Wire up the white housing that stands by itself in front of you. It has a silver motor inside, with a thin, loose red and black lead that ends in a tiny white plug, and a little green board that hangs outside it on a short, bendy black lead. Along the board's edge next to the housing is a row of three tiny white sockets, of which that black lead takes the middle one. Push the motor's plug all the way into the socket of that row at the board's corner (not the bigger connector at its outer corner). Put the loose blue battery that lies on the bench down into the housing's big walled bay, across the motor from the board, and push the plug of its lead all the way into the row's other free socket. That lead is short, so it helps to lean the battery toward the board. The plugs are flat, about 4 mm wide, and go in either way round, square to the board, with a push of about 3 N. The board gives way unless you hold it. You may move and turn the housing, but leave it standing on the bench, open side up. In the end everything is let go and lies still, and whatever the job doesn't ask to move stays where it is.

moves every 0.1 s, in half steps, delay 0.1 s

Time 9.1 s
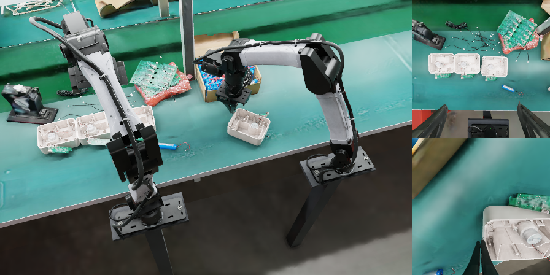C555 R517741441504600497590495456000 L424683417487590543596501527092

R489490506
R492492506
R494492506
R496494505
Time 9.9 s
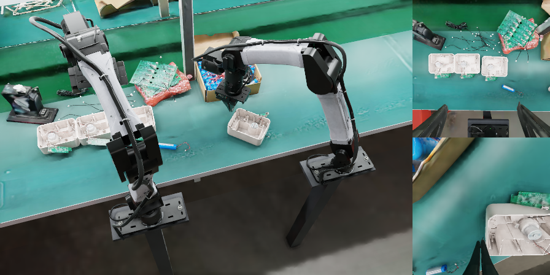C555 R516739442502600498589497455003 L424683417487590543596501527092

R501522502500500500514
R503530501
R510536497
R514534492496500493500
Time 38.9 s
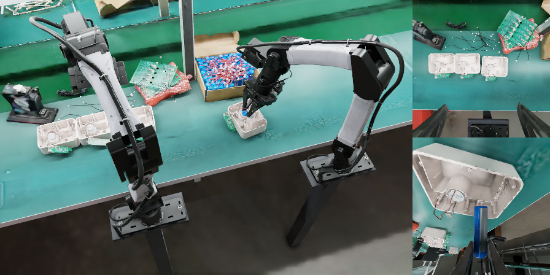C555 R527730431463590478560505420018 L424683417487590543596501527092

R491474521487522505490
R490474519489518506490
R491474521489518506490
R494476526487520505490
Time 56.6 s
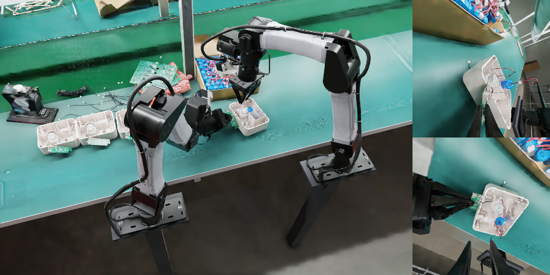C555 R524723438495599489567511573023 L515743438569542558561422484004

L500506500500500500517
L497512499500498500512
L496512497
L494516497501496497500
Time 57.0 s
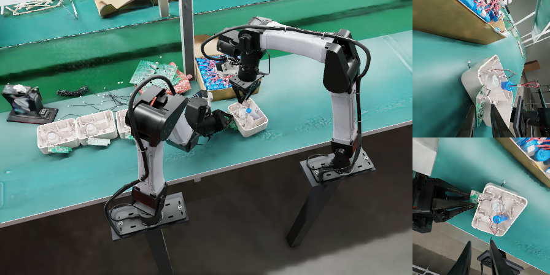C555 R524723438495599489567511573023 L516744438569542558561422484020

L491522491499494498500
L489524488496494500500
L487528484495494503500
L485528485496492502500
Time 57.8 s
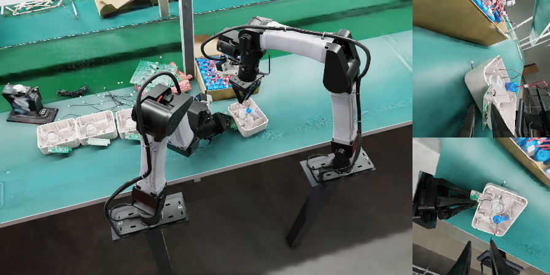C555 R524723438495599489567511573023 L515747438568540561560421485020

L492510493
L492510493
L492510493
L492510493
L494510492
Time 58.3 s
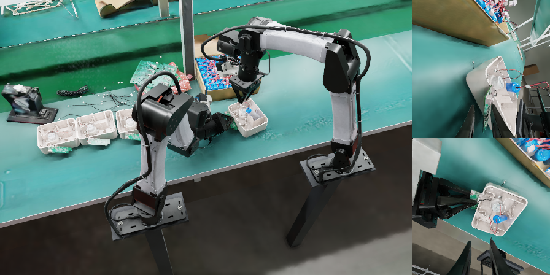C555 R524723438495599489567511573023 L515747438568540562560421485020

L494510492
L495506496
L498504496
hold
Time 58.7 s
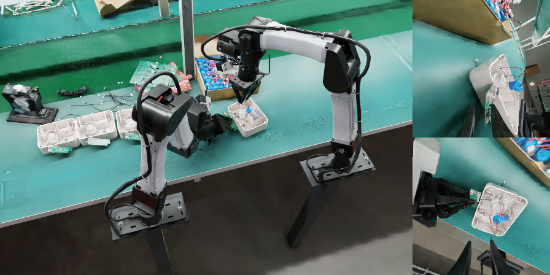C555 R524723438495599489567511573023 L515748437567541562561422487020

hold
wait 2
L506496499
L510492497
L508492498
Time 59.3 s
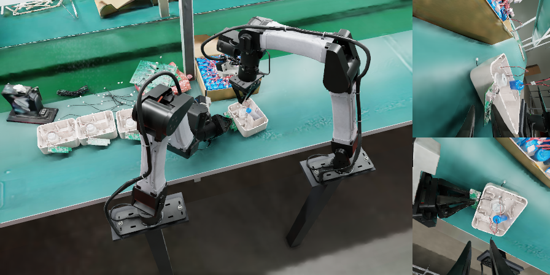C555 R524723438495599489567511573023 L515748437567542562561422487020

L504492500
L502490504502500499480
L502490504502500499480
L502490504502500499493
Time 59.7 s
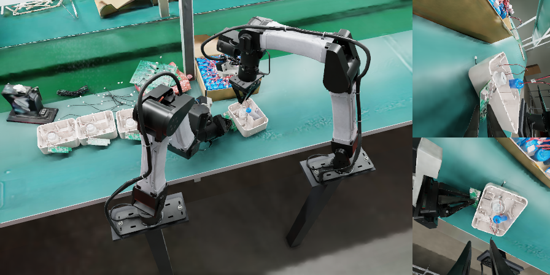C555 R524723438495599489567511573023 L515748436567542562561422487008

L501494502500500500495
L501494502
L503496501
L503496501
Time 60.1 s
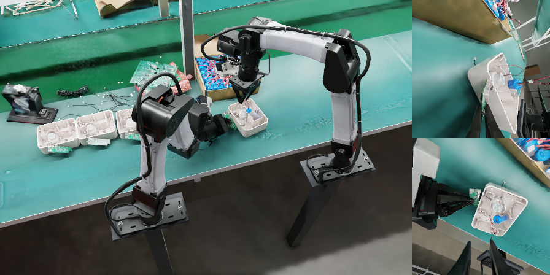C555 R524723438495599489567511573023 L515748437567541562561422487004

L501490502
L500486500
L501486502
L502486504
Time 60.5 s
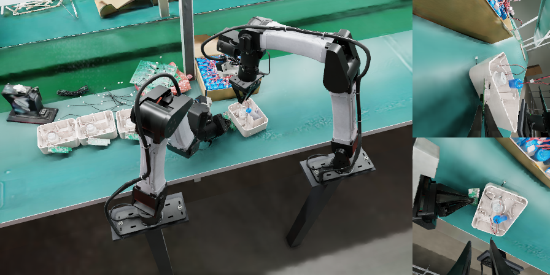C555 R524723438495599489567511573023 L515748436566543562562422488002

L501486506
L502486504
L503486505
L502486504
L500486504
L500488504
L500490504
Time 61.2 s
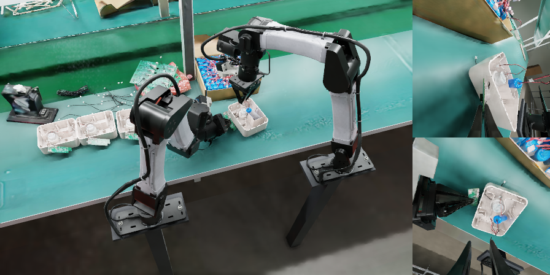C555 R524723438495599489567511573023 L515747436566543562562422488002

L502494504
L502494504
L502494504
L502494504
L502494504
L502494504
L502496504
L501496502
hold
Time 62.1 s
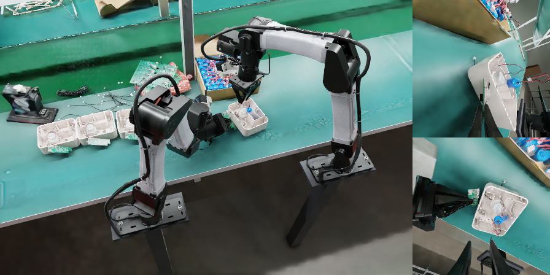C555 R524723438495599489567511573023 L515747436566542562561422487002

hold
hold
R502500508498498505500 L501496502495506491499
R504500516495494512500 L502492499489510483499
R509498520493492513500 L503492496483514477499
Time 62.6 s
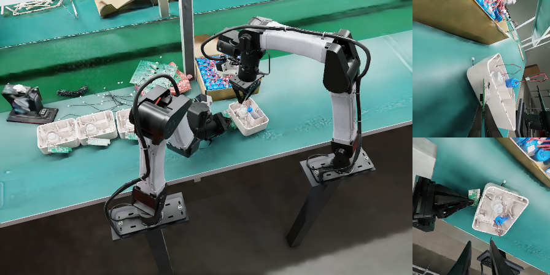C555 R524723438495599489567511573023 L515746437568541561560421487002

R510500527491490516500 L503494494480516475499
R508500523490488519500 L505496493479518473499
R505500518490486519500 L505502493477518474499
R503500510491488516500 L504514491479514482499
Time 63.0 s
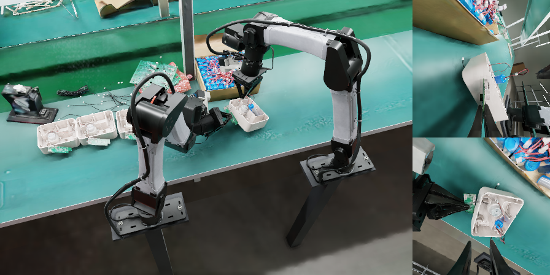C555 R526722443489598486564518575023 L516741438577534555548413487002

R504502507491488514500 L504518486478514485499
R503502510491490514500 L504518486478514485499
R504504512491490514500 L502518487477516483499
R502504508493492513500 L502516487475518479499
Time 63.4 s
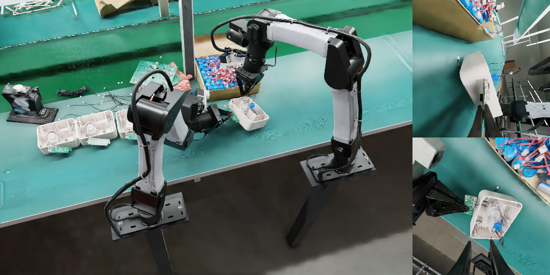C555 R526722445484597483560523577023 L516739438582529549538408490002

R499506503494494510500 L502516487474520477499
R499506498494496506500 L502518487475516484499
R501508497496498505500 L501522486479510491499
R502508499 L501524486485508497499
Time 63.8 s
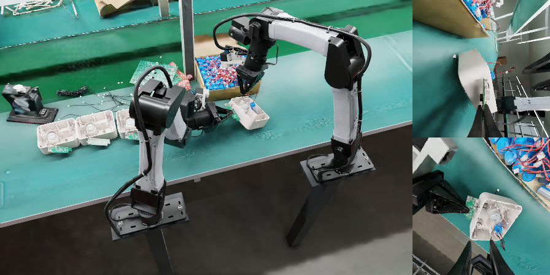C555 R526721446481596482557526578023 L517738438588523542528404493002

R504508498 L500526487486506499499
R504506498 L499528489488504499499
L499528489488504499499
L498524492491502500499
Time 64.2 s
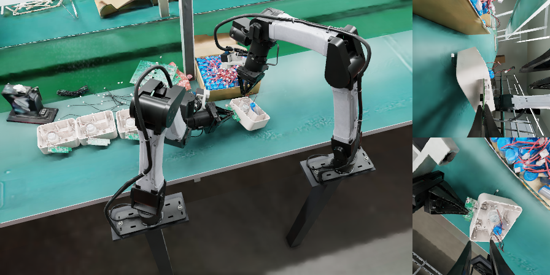C555 R526722446480596480557528577023 L517739437589523540527404495002

L497514495494500501499
L498510496
L498508496
L498508496
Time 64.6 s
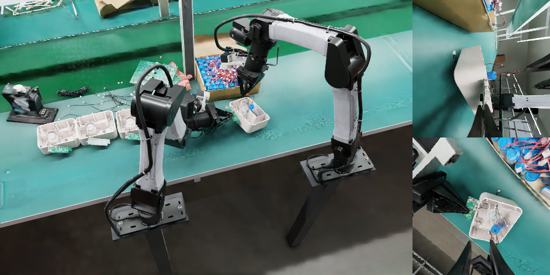C555 R526723445480596479557528577023 L517740437589523539526404497002

L498508496
L498508496
L499506498
L499504498
L499504498
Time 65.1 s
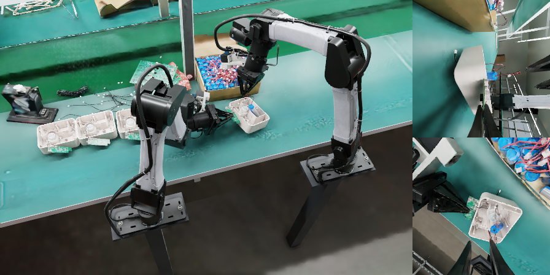C555 R526723445480596479557528577023 L517740437589524539526404498002

L499504498
L499504498
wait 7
R506500506490506503500
R511502512480512504500
R513506516472516506500
R508510514468516508500
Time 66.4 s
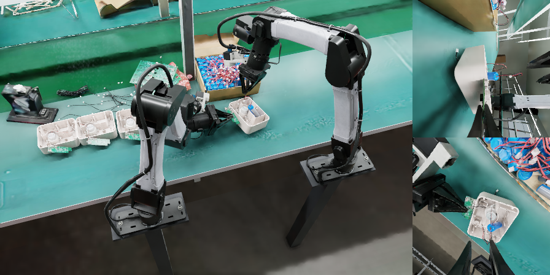C555 R528722448477595477560532573023 L517741437589524539527404498002

R493516504475510509500
R484516495486504508500
R483512489491498505500
R486518487491498500500
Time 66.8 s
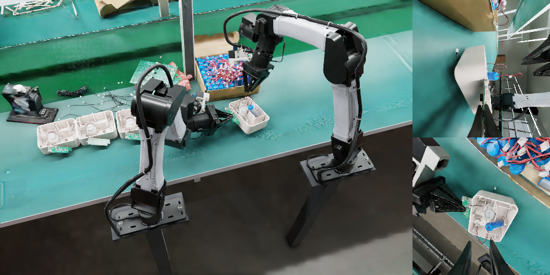C555 R530724449473591470563541566023 L517741437589524539527404498002

R489524488493498499500
R489526488493498499500
R490528485492498498500
R487528484492498498500
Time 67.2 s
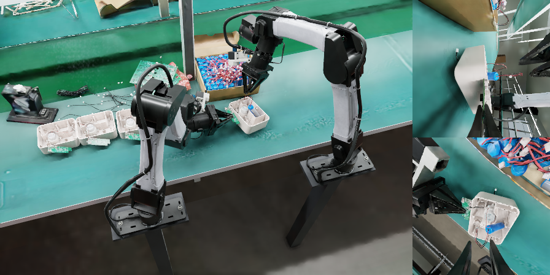C555 R529725449472591469563542566022 L517741437589524539527404498002

R486528482492498498500
R487524484492500498500
R490520485492500498500
R491516487492500498500
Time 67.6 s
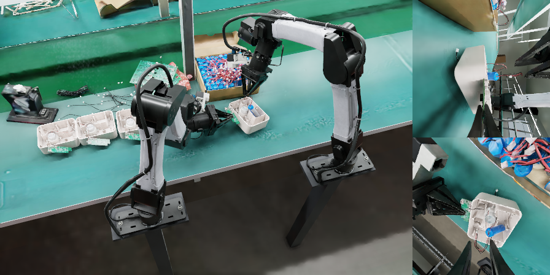C555 R529727448472591469562542566022 L517741437589524539527404498002

R491516487494500497500
R492514489494500497500
R492514489494500497500
R493514490495500498500
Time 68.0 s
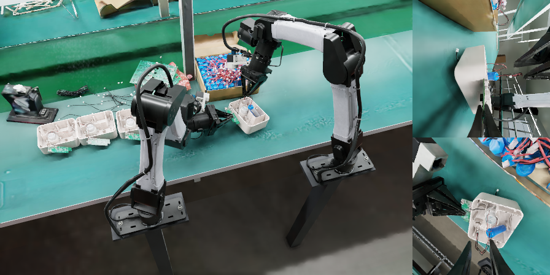C555 R528727448472591468563542566022 L517741437589524539527404498002

R494510494
R498504496
hold
hold
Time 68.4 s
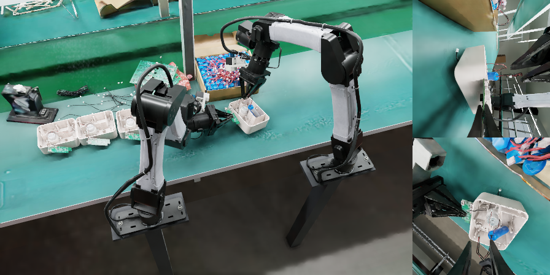C555 R528729447473590467563543565022 L517741437589524539527404498002

hold
R497502499505486504500
R497504499507472510500
R496504497512460514500
R495504498516454517500
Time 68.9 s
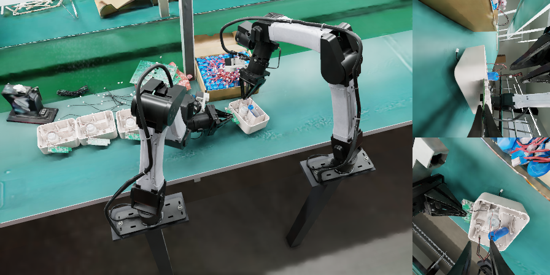C555 R527729447473590466559543568022 L517741437589524539527404498002

R494502497517452518500
R495502496517450518500
R499500498512462514500
R500500500507476510500
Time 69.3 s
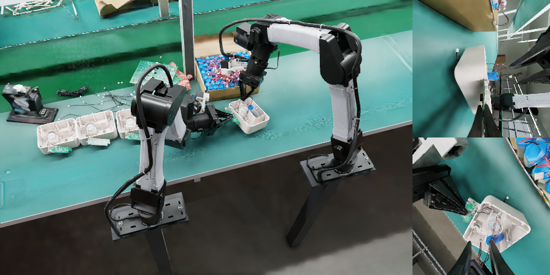C555 R526730446473590466540542581022 L517741437589524539527404499002

R500498500505486504500
R500498500504490503500
R500498500502492504500
R501498502501494502500
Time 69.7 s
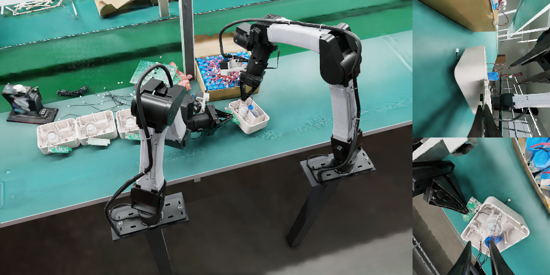C555 R526730446473590466533542585022 L517741437589524539527404499002

hold
hold
R499496503
R499496503
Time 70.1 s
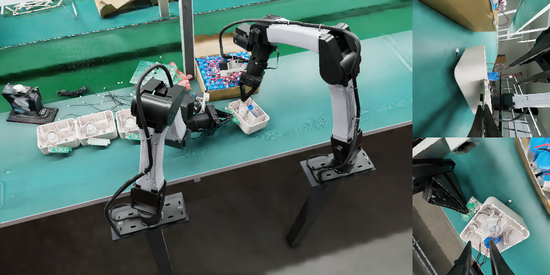C555 R526730446473590466531542585022 L517741437589524539527404499002

R499496503
R499494503498514496500
R499494503494528492500
R499494503488540486495
R501492502487548484495
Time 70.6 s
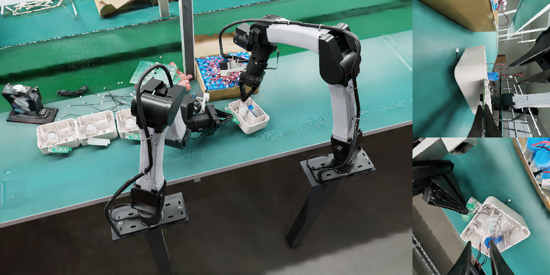C555 R526730446473590466536542583022 L517741437589524539527404499002

R499492503491538487500
R501492502494526492500
R499492503498514496500
R499492503499510498500
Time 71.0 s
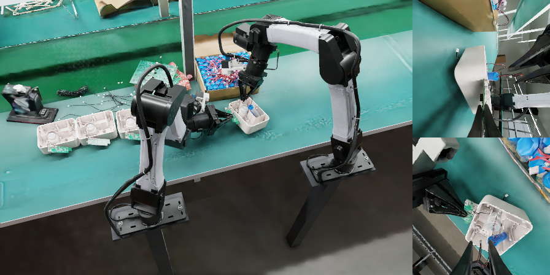C555 R526730446473590466550543575019 L517741437589524539527404499002

R499492503500508500481
R499494503500506500481
R501494502500504500495
R500494500
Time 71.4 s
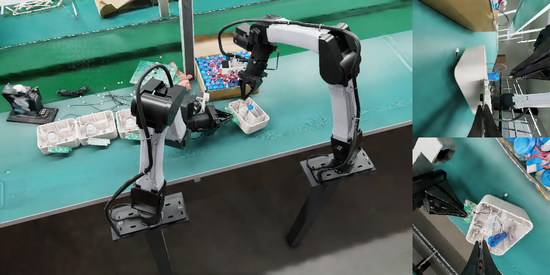C555 R526730446473590466552544573003 L517741437589524539527404499002

R499494503
R499494503
R498494501
R501494502
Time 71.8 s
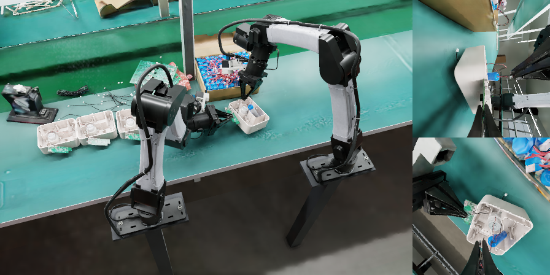C555 R526730446473590466553544573003 L517741437589524539527404499002

R500494500
R500494500
R500494500
R500494500
R500496500
R500496500
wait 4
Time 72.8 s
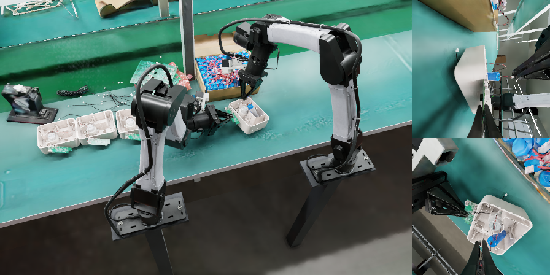C555 R526730446472590466553543573003 L517741437589524539527404499002

hold
R494504497507512496498
R487508493513526495498
R488514486517536489498
R495524478514540484498
R499534480514544479498
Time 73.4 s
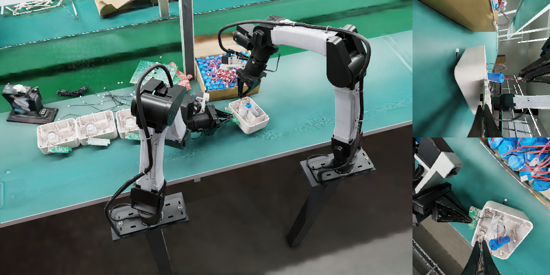C555 R523728446467591477560539570003 L517741437589524539527404499002

R501538486515548478498
R502538487517548477498
R504536491516548480498
R507532496513538482498
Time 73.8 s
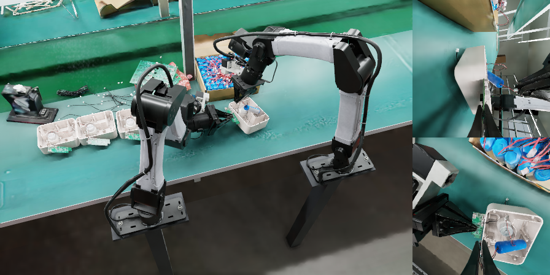C555 R519730442468594491574531560003 L517741437589524539527404499002

R510532502509526484498
R509532504507516487498
R508534502505508488498
R506536499503504489498
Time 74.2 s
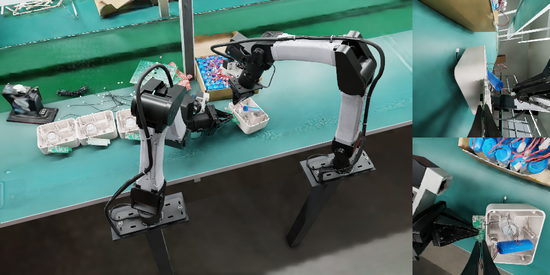C555 R519731442470595497582527551003 L517741437589524539527404499002

R505540497503502489498
R503542496503502489498
R507542496502502487498
R509542495501502488498
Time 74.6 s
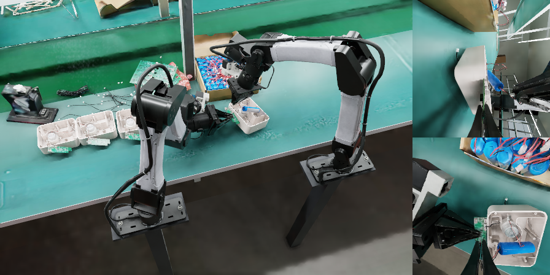C555 R517731442470595499582527550002 L517741437589524539527404499002

R511542499501502488498
R512542498501500488498
R512540498501500488498
R512540498501500488498
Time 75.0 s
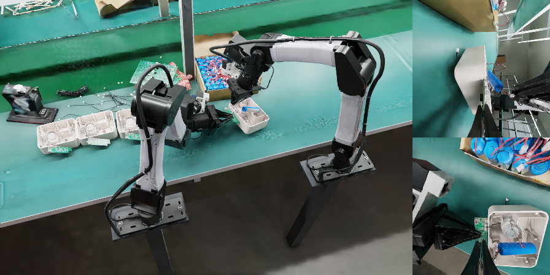C555 R517731442470595499582527550002 L517741437589524539527404499002

R509534500501500488498
R506526499502500490498
R504516500
R504506503
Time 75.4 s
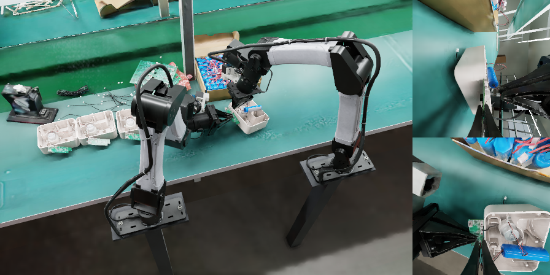C555 R518735441474596499583523550002 L517741437589524539527404499002

R502504504
R502502504
hold
hold
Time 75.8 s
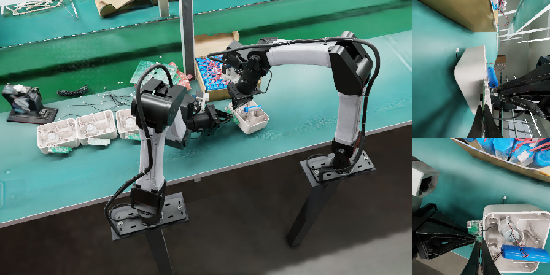C555 R518736441475597500583522551002 L517741437589524539527404499002

hold
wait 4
R498502501
R496506502
R495508503
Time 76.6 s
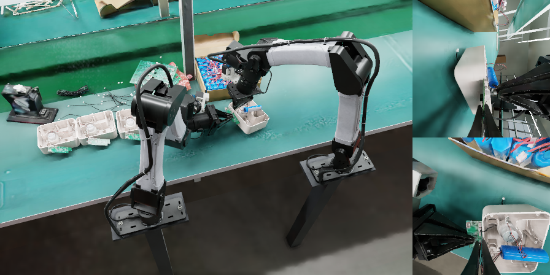C555 R519736441475597500584522550002 L517741437589524539527404499002

R494508501
R496506500
hold
hold
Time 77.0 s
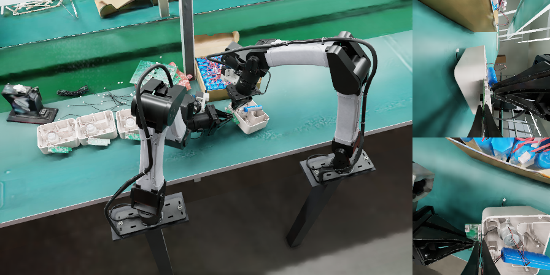C555 R518737442475597500584521550002 L517741437589524539527404499002

hold
hold
hold
hold
hold
